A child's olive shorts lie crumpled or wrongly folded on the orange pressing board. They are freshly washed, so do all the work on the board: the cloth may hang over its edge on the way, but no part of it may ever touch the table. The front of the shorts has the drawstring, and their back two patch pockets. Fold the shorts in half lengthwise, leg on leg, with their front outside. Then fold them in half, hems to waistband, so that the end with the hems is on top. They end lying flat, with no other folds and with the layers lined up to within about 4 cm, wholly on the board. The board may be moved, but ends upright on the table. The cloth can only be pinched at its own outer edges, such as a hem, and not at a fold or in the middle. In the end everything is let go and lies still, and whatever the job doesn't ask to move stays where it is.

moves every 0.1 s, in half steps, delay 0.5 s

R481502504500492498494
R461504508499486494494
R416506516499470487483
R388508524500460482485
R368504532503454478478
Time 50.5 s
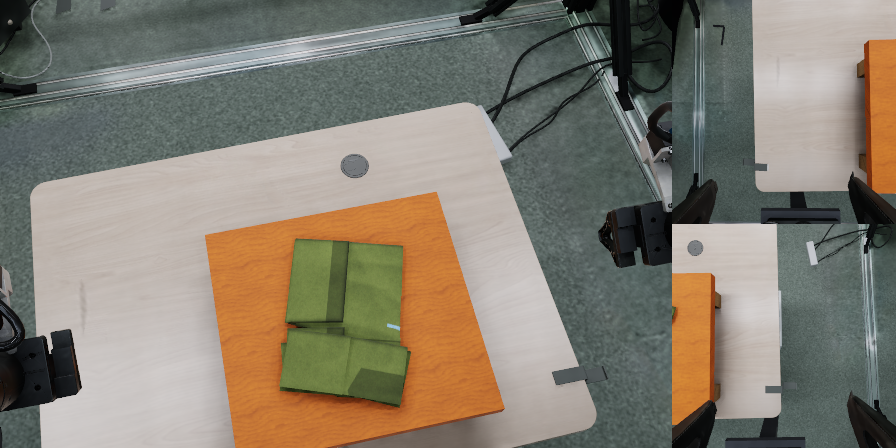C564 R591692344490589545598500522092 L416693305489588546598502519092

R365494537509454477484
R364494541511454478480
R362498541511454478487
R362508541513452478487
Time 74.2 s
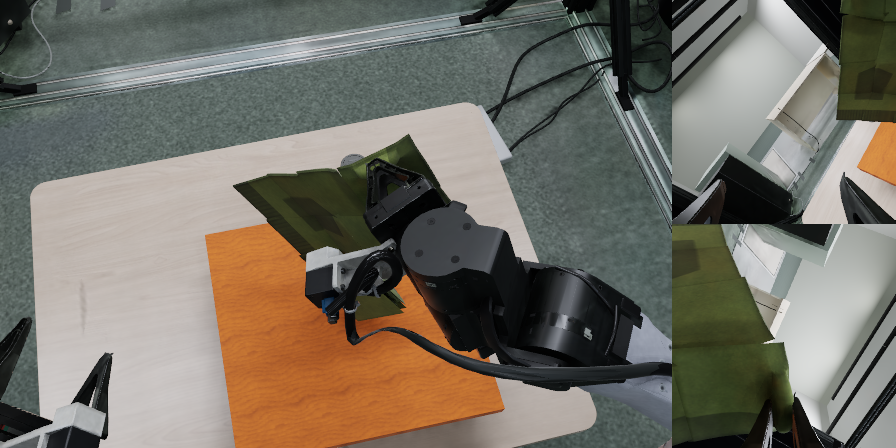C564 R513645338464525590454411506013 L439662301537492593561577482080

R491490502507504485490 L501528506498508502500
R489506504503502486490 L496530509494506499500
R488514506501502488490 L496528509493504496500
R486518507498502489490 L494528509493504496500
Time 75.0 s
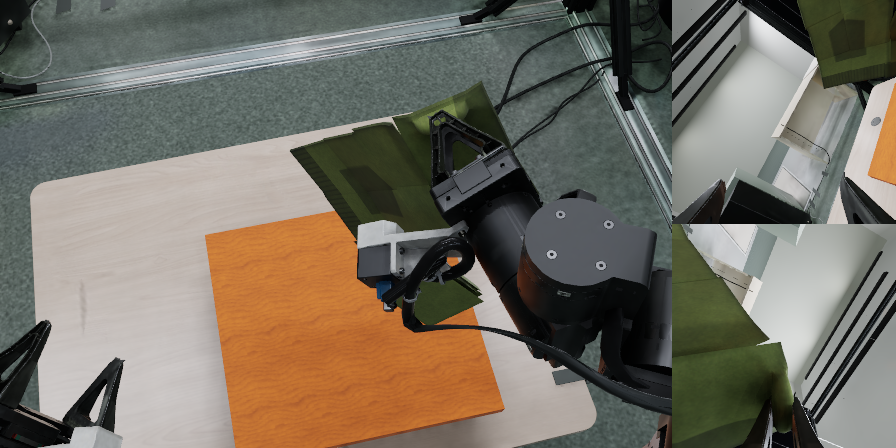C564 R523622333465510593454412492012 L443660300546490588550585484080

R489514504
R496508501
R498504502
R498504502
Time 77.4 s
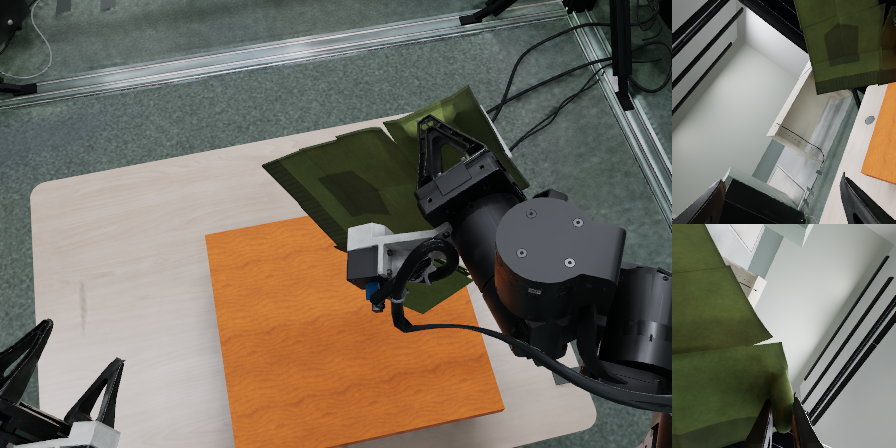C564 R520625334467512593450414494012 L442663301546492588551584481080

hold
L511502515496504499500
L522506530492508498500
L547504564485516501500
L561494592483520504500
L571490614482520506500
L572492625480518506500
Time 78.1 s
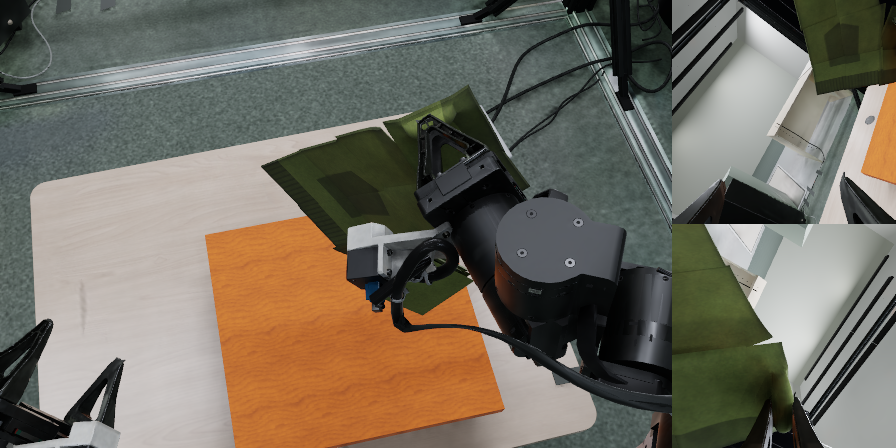C564 R520625334467512593450413494012 L442664301546493588553582479080

L573496623479518503500
L576494619479518501500
L567488601484518498500
L563480586488518497500
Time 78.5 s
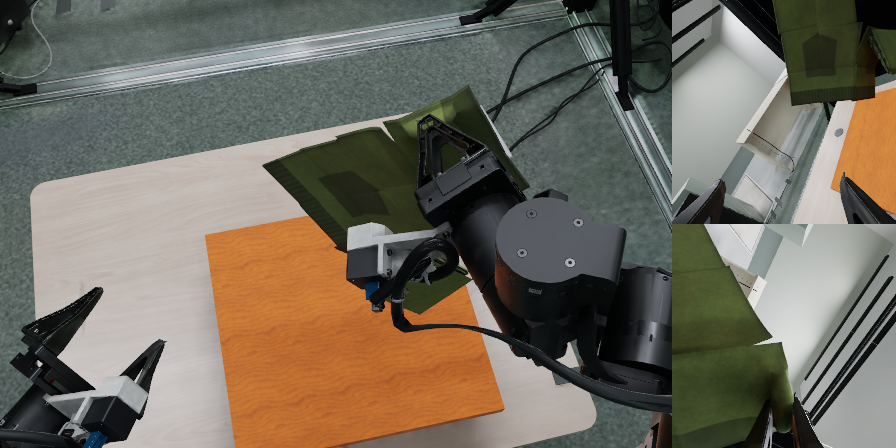C564 R520625334467512593450413494012 L455670317562506578551573454080

L547478558493514496500
L536476539495512497500
L523472517501508496500
L517468508505506497500
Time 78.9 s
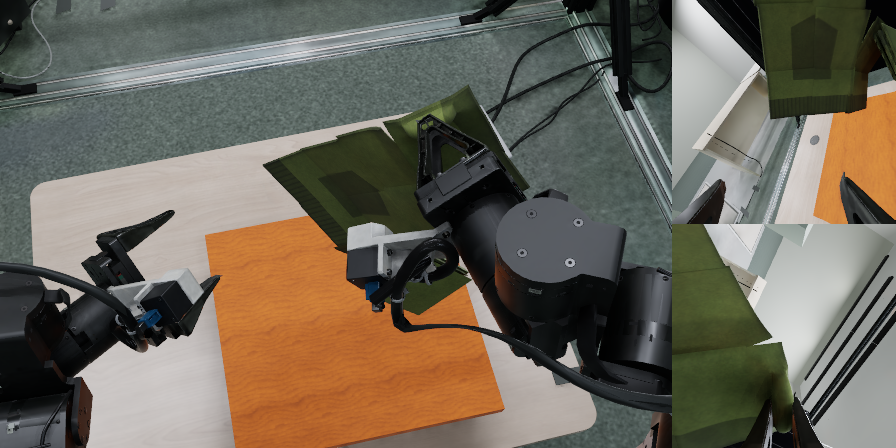C564 R520625334467512593450413494012 L466674336569518570546564438080

L514470503505506497500
L514470503507506497500
L514472503505506497500
L514474501505506497500
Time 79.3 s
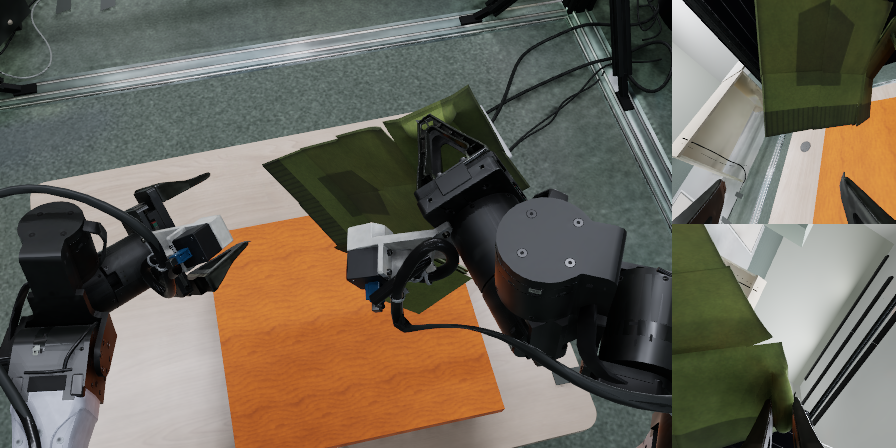C564 R520625334467512593450413494012 L471676344572523565543559431080

L510478500505504497500
L507486497
L505492497
L504494499
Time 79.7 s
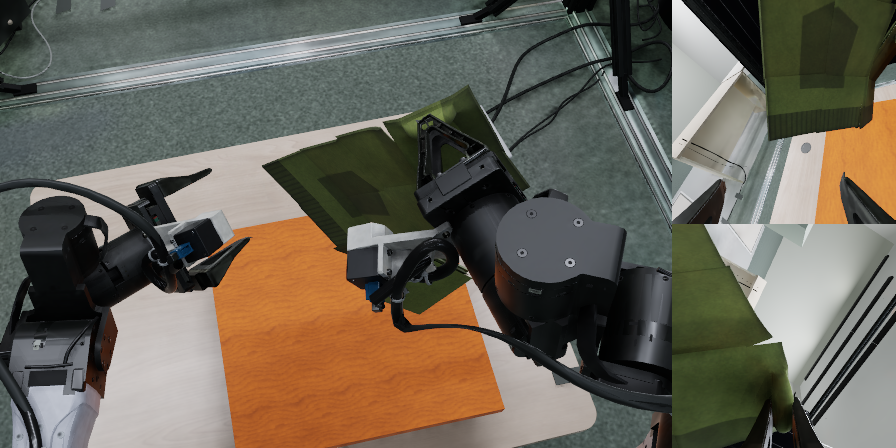C564 R520625334467512593450413494012 L471675344573522565543559432080

L502496498
hold
hold
hold
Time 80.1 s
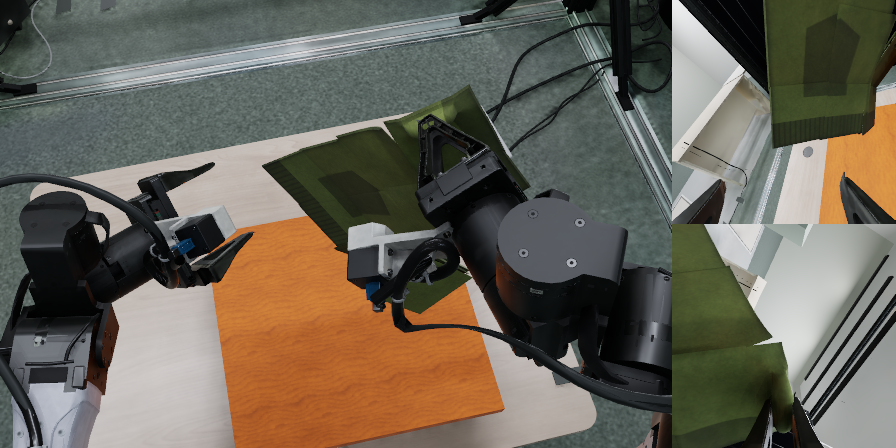C564 R520625334467512593451413494012 L472673344574521564543559432080

L510502510498498502500
L522506519495496505500
L542512540492490508500
L552522559490484510500
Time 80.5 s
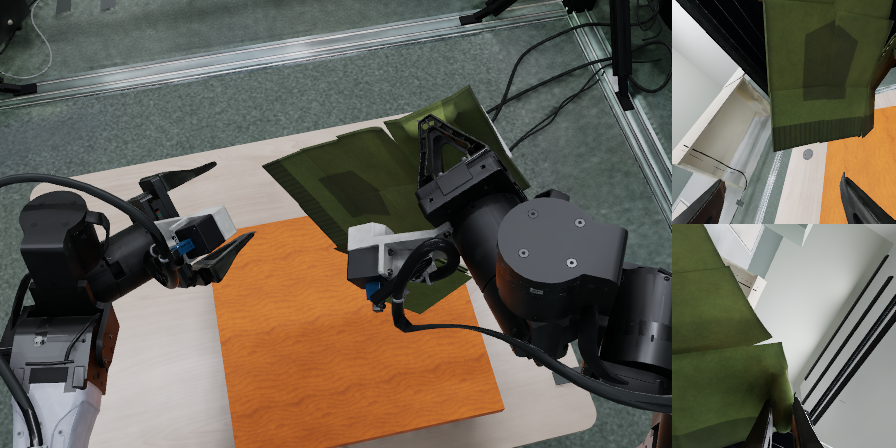C564 R520625334467512593451413494012 L473672344574520564542560432080

L547526564492482508500
L535530561492482506500
L519524551495484505500
L515516544497486503500
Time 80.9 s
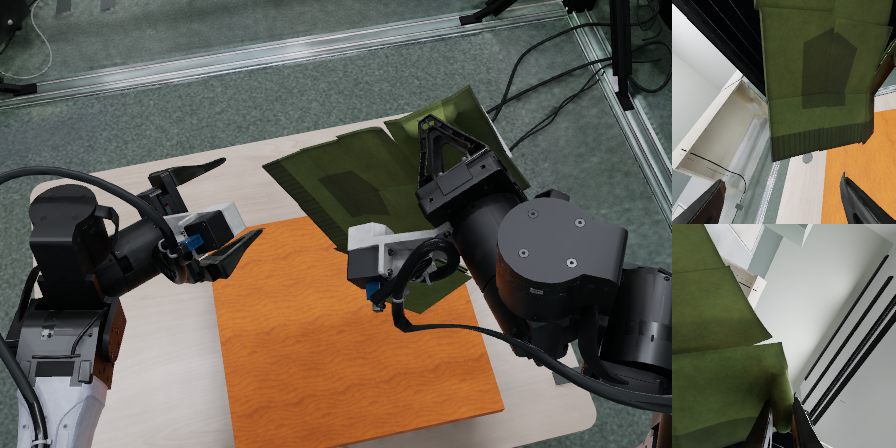C564 R520625334467512593451413494012 L478671346575521562540560431080

L507510532500490502500
L503506523500492502500
L499504514500492502500
L496502509500492502500
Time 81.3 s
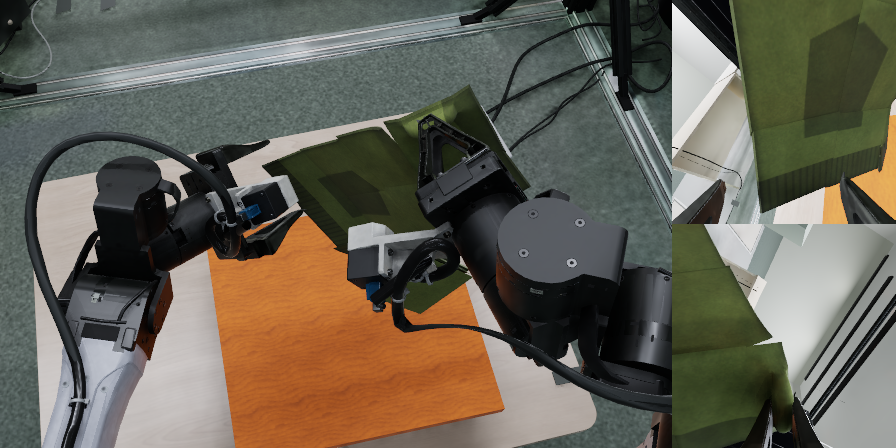C564 R520625334467512593451413494012 L487676354573527563540558429080

L494502507500494502460
L494502509502494502460
L494502507502494502460
L492502506500494502460
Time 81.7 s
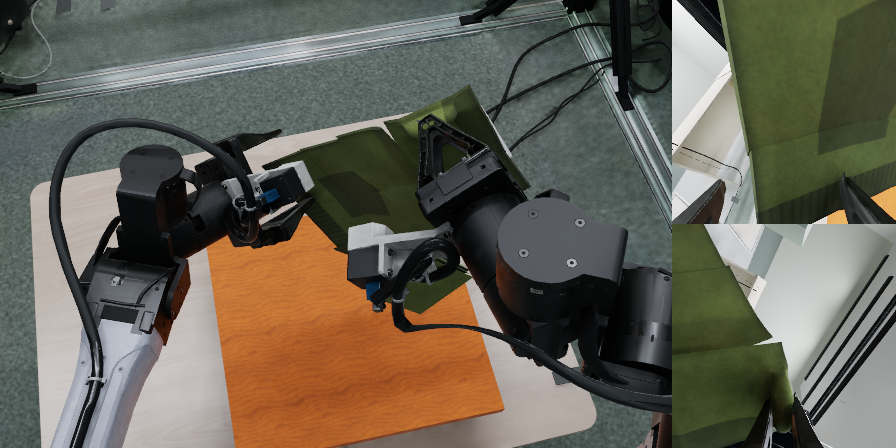C564 R520625334467512593451413494012 L489677358571527565542558430080

L495504505500496502472
L497502503500498502486
L498502502500498502486
L500502502500500500486
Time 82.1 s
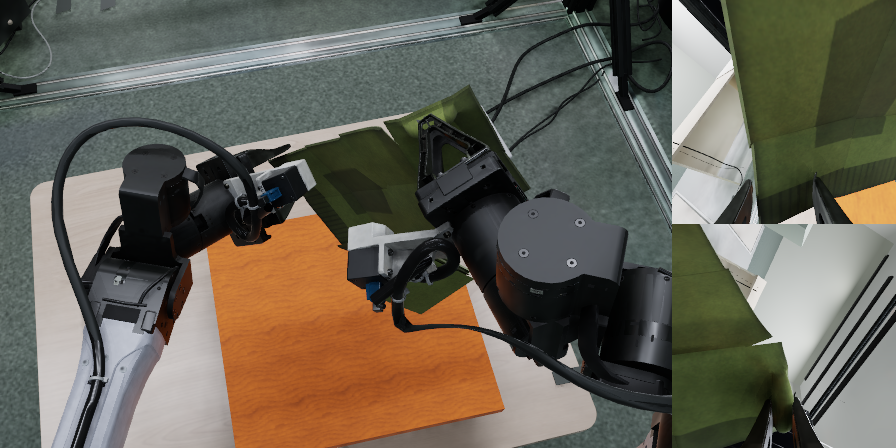C564 R520625334467512593451413494012 L489677358570527566542558431022

hold
hold
hold
hold
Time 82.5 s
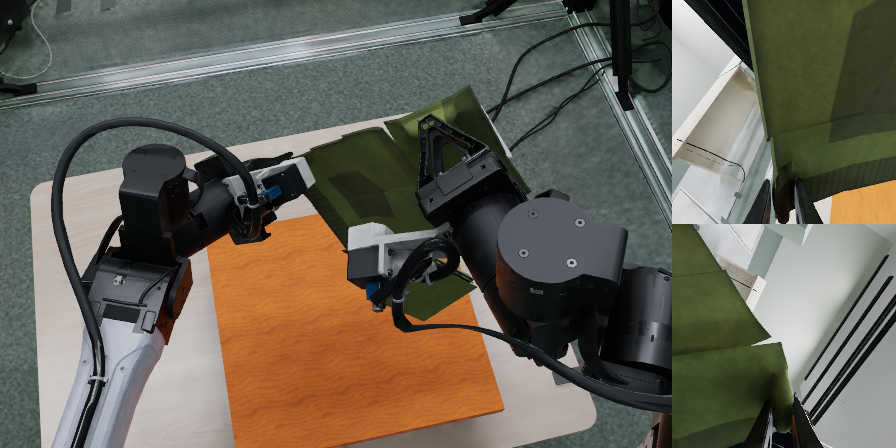C564 R520625334467512593451413494012 L489676359569527567543559432015

hold
hold
R515506497499500506490 L501488488504496511490
R530512494497500514490 L501474478508494520490
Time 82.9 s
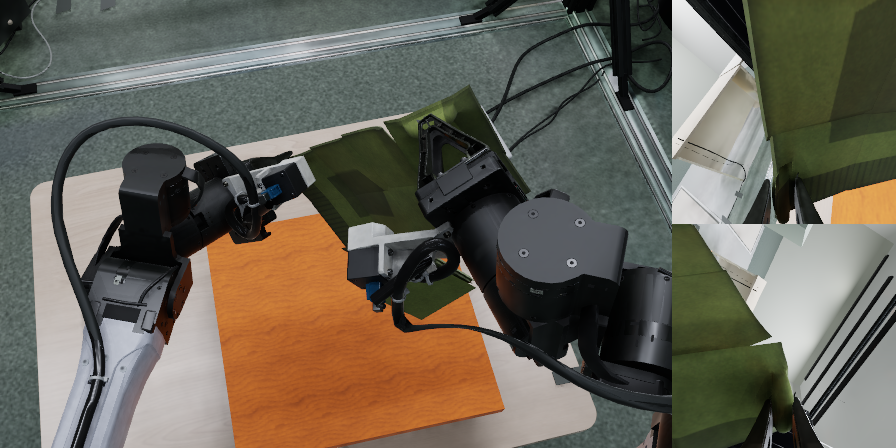C564 R520625334467512593451413494012 L488677359569527567543559432015

R565522486491498531490 L503434458523486544490
R592528482488498546490 L499392440537480562490
R605536480485500558490 L496360427551474575490
R601540480484498564490 L487342423560470581490
R580550483482496562490 L484348427557468583490
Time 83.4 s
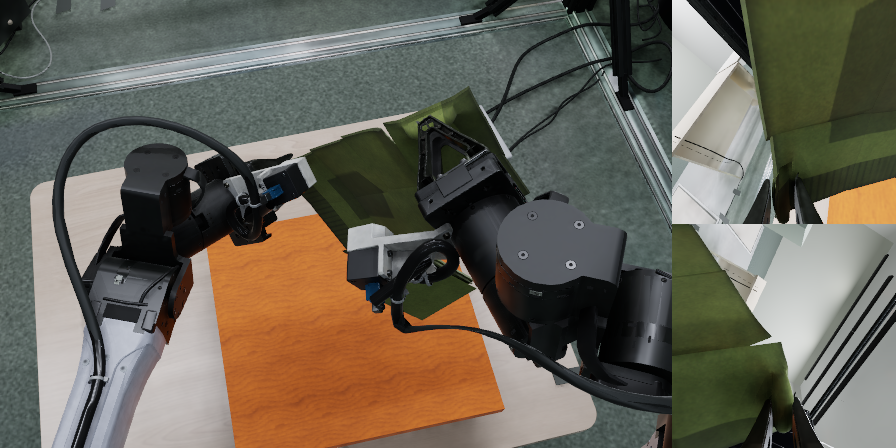C564 R521626334466512593452412494012 L489678357568532566542557429015

R560554487481494559490 L482360434553464584490
R543556489479494557490 L490372444558460581490
R533556491479494555490 L500392455560458579490
R524554493482494553490 L504404456561458577490
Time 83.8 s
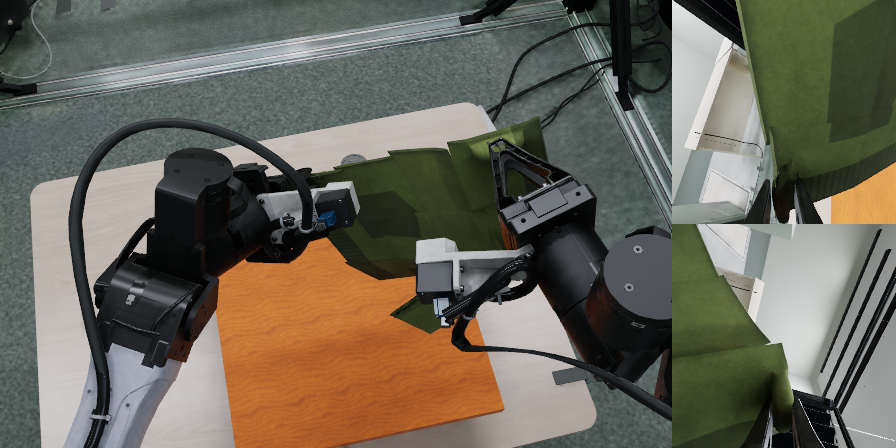C564 R543632330465506593482402500012 L496661343549543575518580443015

R517554496482494553490 L503400451563458576490
R513550497483494547490 L497402450558460570490
R511546498484494544490 L493412447548460570490
R504542501486494536490 L491436457533470546490
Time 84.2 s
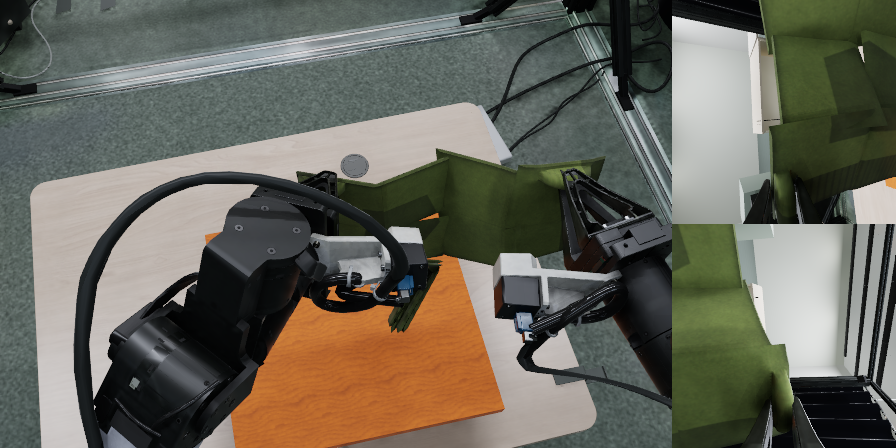C564 R554640328464502593513401507012 L504640330528531591489595471015

R504534499487494532490 L495452466521484523490
R500524500489494522490 L491468475512494509490
R496518501492496517490 L494480480505500503490
R491512504494496509490 L490490488
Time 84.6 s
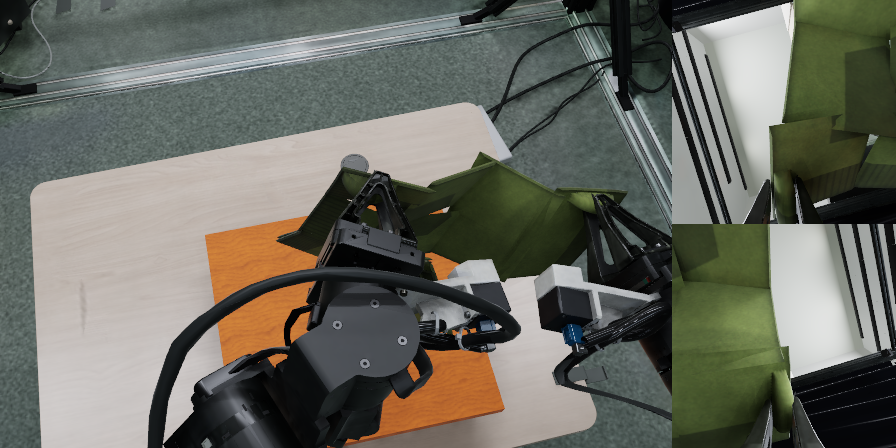C564 R560646326463498593538408513012 L511623321512505599466594500015

R493512505495498505490 L486490491
R493508505 L483490492
R493508505 L483490492
R492508506 L483490492
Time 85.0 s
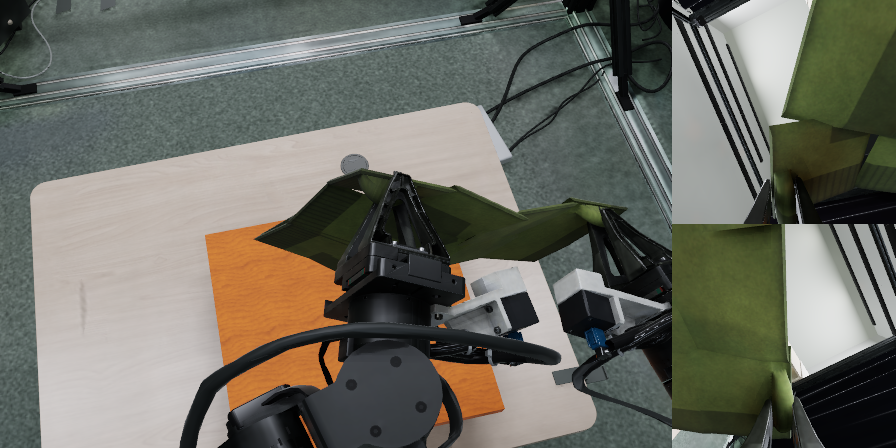C564 R562649325462496592548414516012 L513618318510498599462592506015

R492508506 L483490492
R493508505 L483490492
R493506505 L483490492
R495506505 L485492495
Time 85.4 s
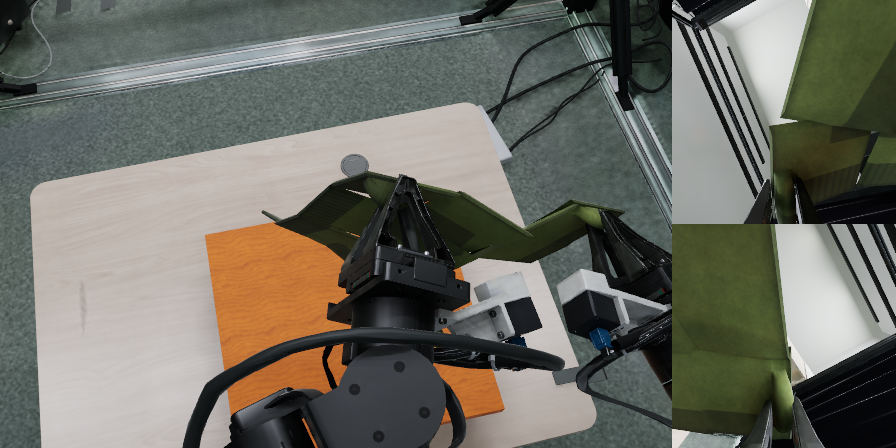C564 R562650325461496592550415517012 L513618317511498599462592506015

R495506505 L491494496
R497504503
L503504503
L505506503
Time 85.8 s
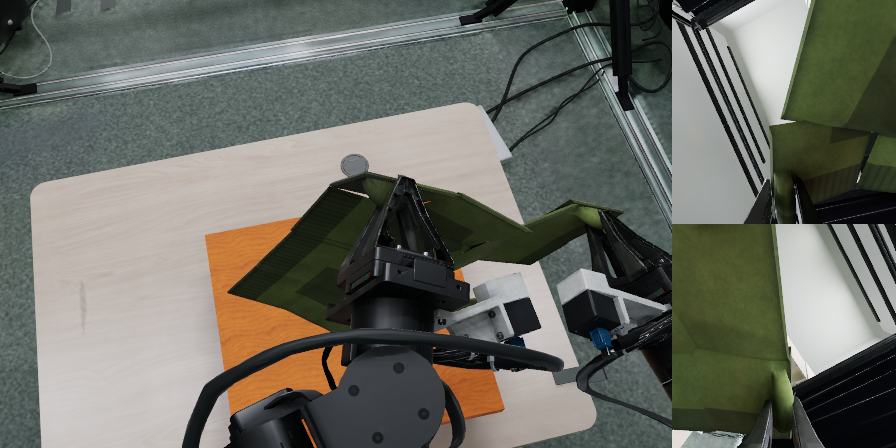C564 R562650325461497592550415518012 L512618317510497599461592506015

L505504503
L505504503
L506504501
L506504501
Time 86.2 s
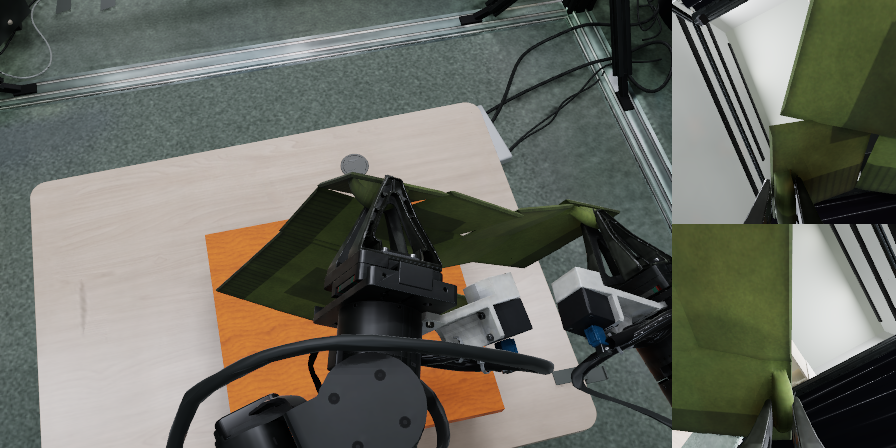C564 R561650326461498592550415519012 L510616316510497599462592507015

L503504503
L506504501
L506504501
L503504503
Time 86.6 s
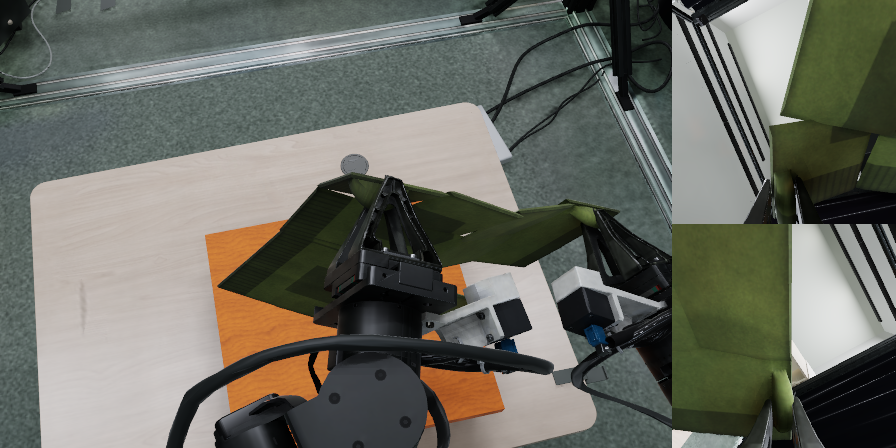C564 R561650326461498592550415519012 L511616316510497599462592507015

L504504501
L504504501
L503504503
L504502501
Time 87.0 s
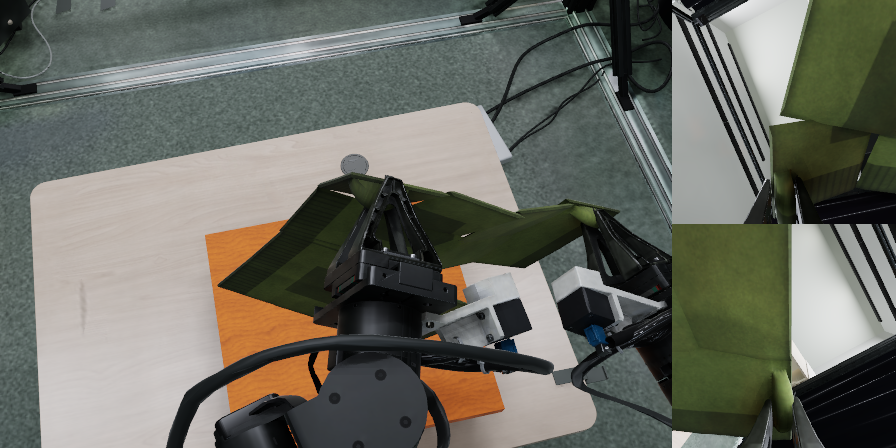C564 R561650326461498592550415519012 L511616316510497599462592507015

L504502501
hold
hold
hold
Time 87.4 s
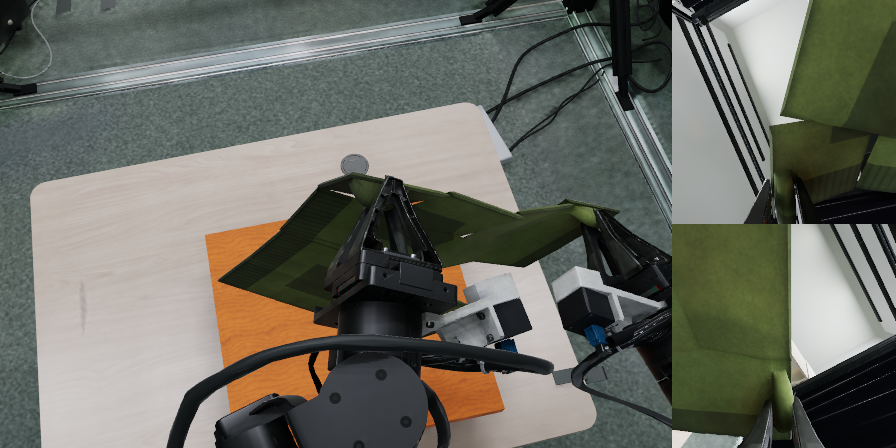C564 R561650326461498592550415519012 L511617316510497599462592507015

hold
hold
hold
hold
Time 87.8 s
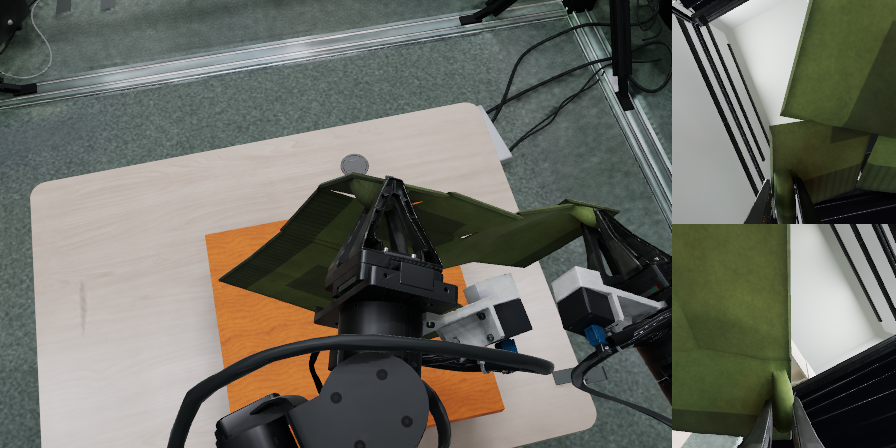C564 R561650326461498592550415519012 L511617316510497599462592507015

hold
hold
hold
hold
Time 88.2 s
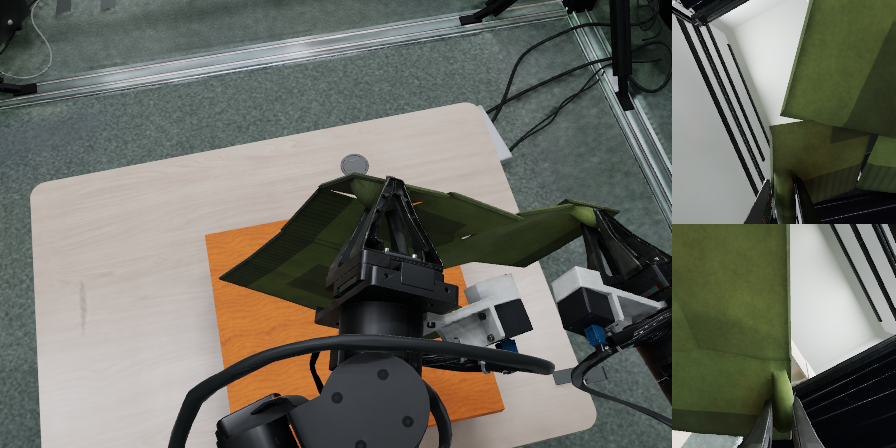C564 R561650326461498592550415519012 L511617316510497599462592507015

hold
hold
hold
hold
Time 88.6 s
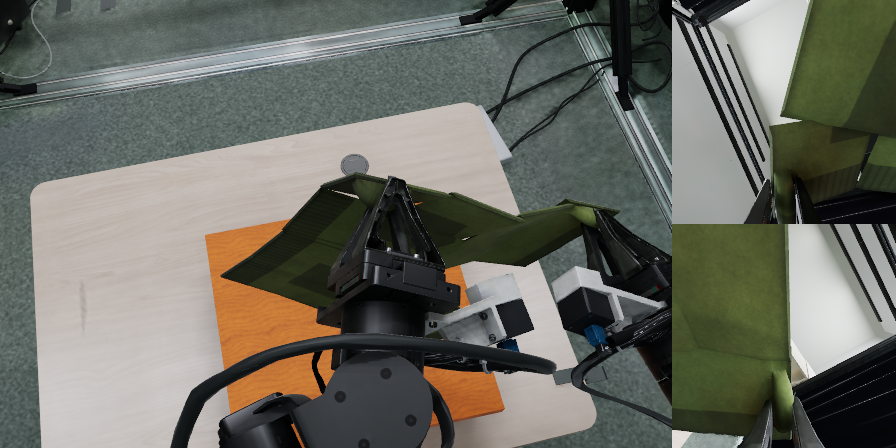C564 R561650326461498592550415519012 L511617316510497599462592507015

hold
hold
hold
hold
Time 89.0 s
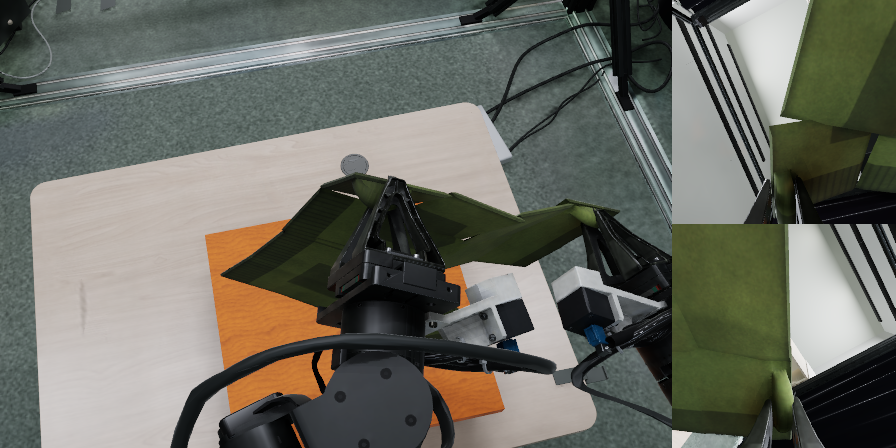C564 R561650326461498592550415519012 L511617316510497599462592507015

hold
R510500502502500492490 L500514500496494499490
R518498504504500484490 L503530503494488499490
R525498508507498469490 L497562505485476495490
R525492506511494459490 L489592512479466493490
R490490506513490460490 L461596518479468483490
R452496506512486464490 L432584522484472472490
R427510514507488469490 L403570521491480467490
R429514523506498475490 L377548519499484461490
